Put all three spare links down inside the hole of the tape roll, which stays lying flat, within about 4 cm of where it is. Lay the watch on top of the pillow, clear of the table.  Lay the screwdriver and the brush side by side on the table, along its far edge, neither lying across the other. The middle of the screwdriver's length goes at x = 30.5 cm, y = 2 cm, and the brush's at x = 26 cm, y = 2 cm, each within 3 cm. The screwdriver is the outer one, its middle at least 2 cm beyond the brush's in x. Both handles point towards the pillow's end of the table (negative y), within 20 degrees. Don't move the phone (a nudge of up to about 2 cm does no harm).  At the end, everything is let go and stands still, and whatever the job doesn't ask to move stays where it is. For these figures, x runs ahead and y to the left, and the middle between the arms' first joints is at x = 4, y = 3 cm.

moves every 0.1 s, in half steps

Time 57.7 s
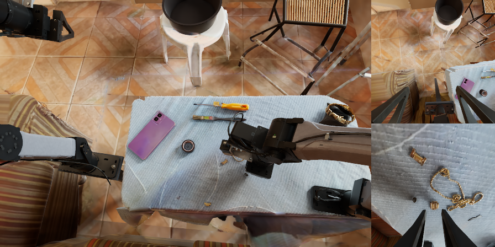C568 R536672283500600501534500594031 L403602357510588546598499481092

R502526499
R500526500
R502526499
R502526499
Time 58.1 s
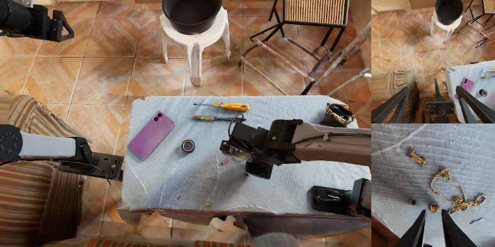C568 R535673283499600501534500594031 L403602357510588546598499481092

R503522498497500495500
R502520499497500495500
R503518498497500495500
R505518497496500493500
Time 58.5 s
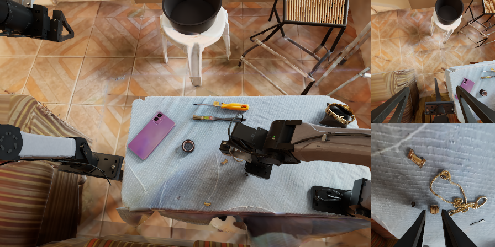C568 R535674283498600501534500594031 L403602357510588546598499481092

R505518497496500493500
R505518497496500493500
R503512498
R502506499
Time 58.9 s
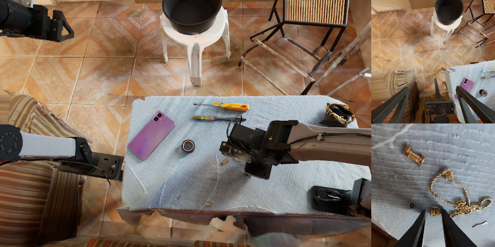C568 R536675283500600500534500594031 L403602357510588546598499481092

R502506499
R502506499499500498470
R502506499499500498470
R501506497499500498485
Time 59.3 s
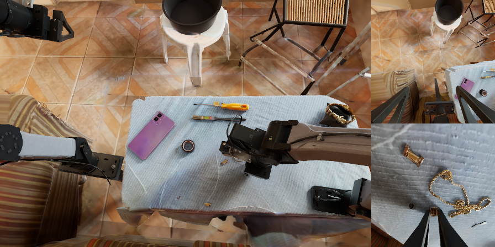C568 R536675283500600501534499594017 L403602357510588546598499481092

R501504497499500498485
R501504497499500498485
R501504497
R501504497
R501504497
R501504497
R501504497
R501504497
R501504497
R501504497
R501498497
R501490497
R501476497
R501462497
R495436499
R486416504
R460414511502498503490
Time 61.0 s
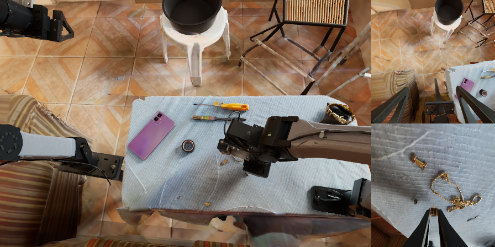C568 R534671283501600500534500594017 L403602357510588546598499481092

R446424515503496505490
R441438513502494503490
R436462514501494502490
R435476515503492501490
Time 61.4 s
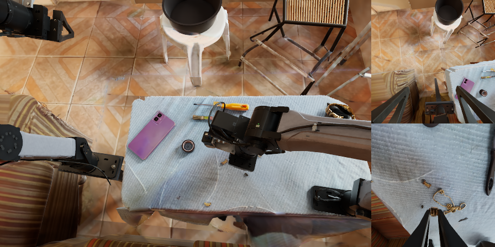C568 R522662287495600502532500595017 L403602357510588546598499481092

R428482519505492504490
R450482513505494504490
R445480518506492506490
R434478522507492508490
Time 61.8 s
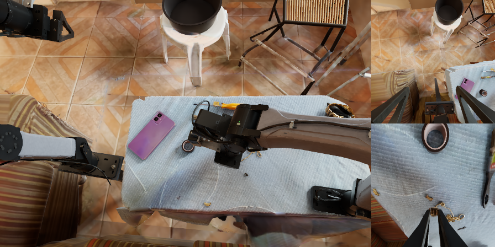C568 R511663289493600503530499596017 L403602357510588546598499481092

R414478527507490512490
R439482519507490508490
R441482518507490508490
R431480521508488509490
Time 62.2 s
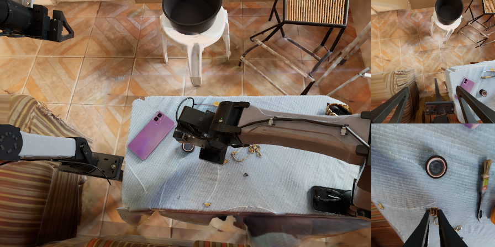C568 R500663292489599504527499596017 L403602357510588546598499481092

R419480524507488512490
R438482517507490508490
R452488514506490506490
R460490511505490504490
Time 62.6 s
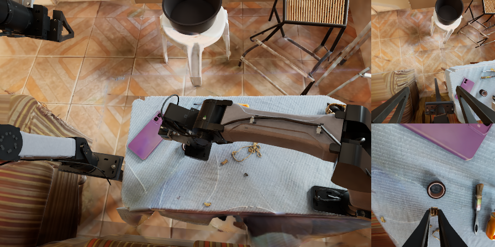C568 R490663295484599506524498597017 L403602357510588546598499481092

R463492512505490504490
R467492510505492504490
R476488507503492505490
R480488505502494503490
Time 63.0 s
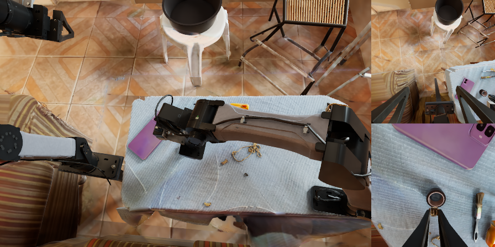C568 R486665296483598506522498597017 L403602357510588546598499481092

R480490505503494501490
R478492506503494501490
R484494505
R494496501500494496490
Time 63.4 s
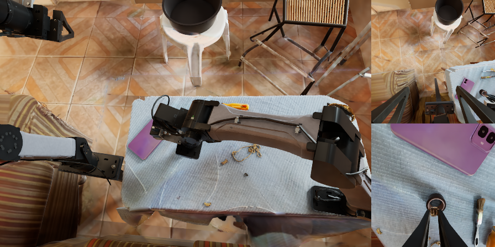C568 R484667297483598506522498598017 L403602357510588546598499481092

R496494500501496495490
R496490500500496496490
R500488500
R500484500
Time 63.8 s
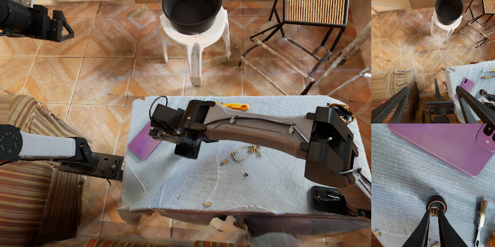C568 R483668297485599505522498598017 L403602357510588546598499481092

R500482500
R498482501
R498482501
R498486501
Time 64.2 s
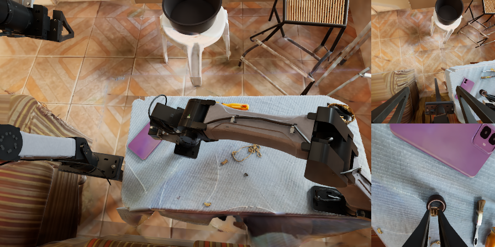C568 R483667297485599505521498598017 L403602357510588546598499481092

R503494501
R503496501
hold
R498496501
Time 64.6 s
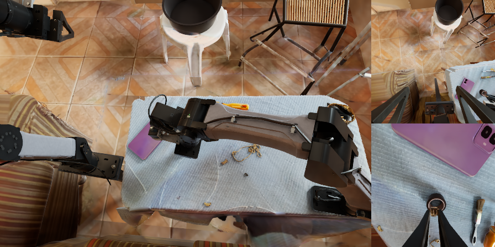C568 R483666297486599505520498598017 L403602357510588546598499481092

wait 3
R500498504
R500498507
R501502509
R502506511
R504514511501500497490
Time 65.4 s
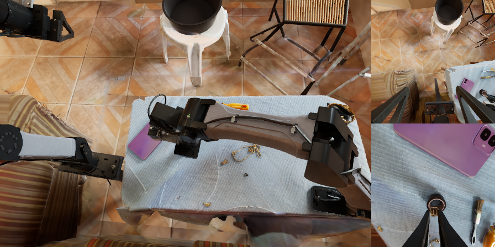C568 R483666297485599505519498598017 L403602357510588546598499481092

R506520510
R505524509500502496490
R507526508
R505524509500502496506
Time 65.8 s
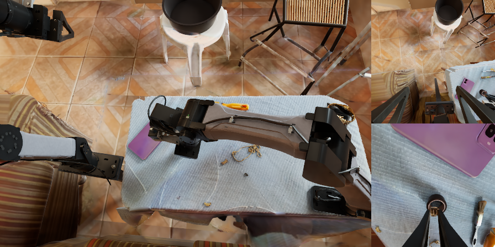C568 R483668297486599504519498598017 L403602357510588546598499481092

R505520509
R505518509501502497514
R505514509499502498505
R503512510
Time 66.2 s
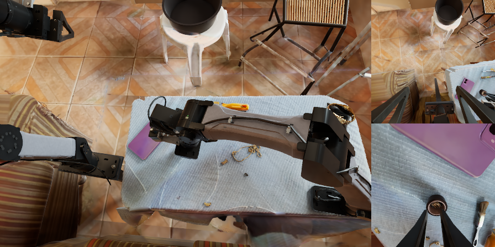C568 R484669297487599504519498598024 L403602357510588546598499481092

R503512510
R504512507
R503508505
R501504506
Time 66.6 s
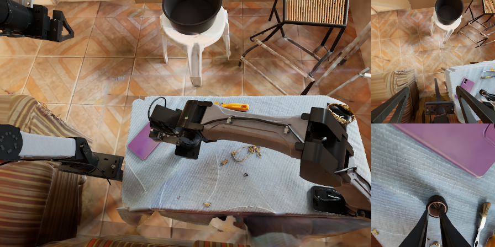C568 R484670297488599504519498598022 L403602357510588546598499481092

R499488505502502503500
R499472505504502507500
R495450503504500511500
R493428504506500515500
R501422481506500515500
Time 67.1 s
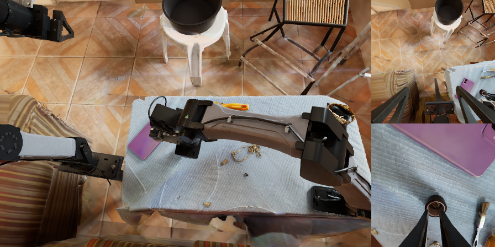C568 R484669297488599504519498598022 L403602357510588546598499481092

R508418461505500513500
R516432435503498510500
R518452416503496505500
R521470405501496502500
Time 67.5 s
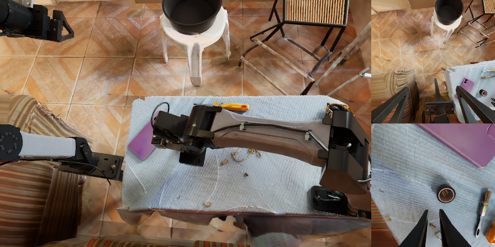C568 R488664288488599503516499599022 L403602357510588546598499481092

R521476407503498501500
R518472416504500502500
R518470418503502505500
R509466444504504507500
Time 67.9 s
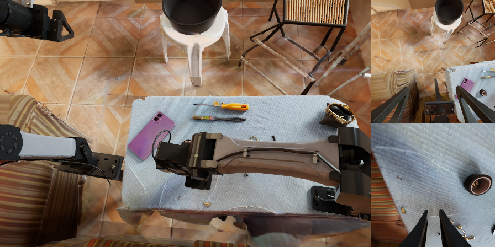C568 R492666274493600501512500599022 L403602357510588546598499481092

R511468443504504507500
R513472439504502507500
R520476431503502505500
R513474439503500505500
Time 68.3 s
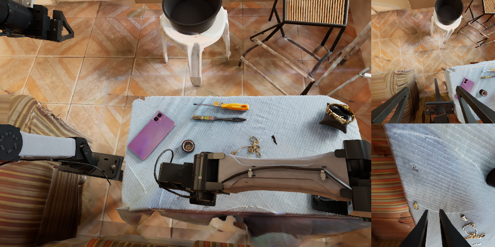C568 R495667264495600501510500600022 L403602357510588546598499481092

R508476454503502505500
R508480465503502505500
R509484467502502503500
R507484468
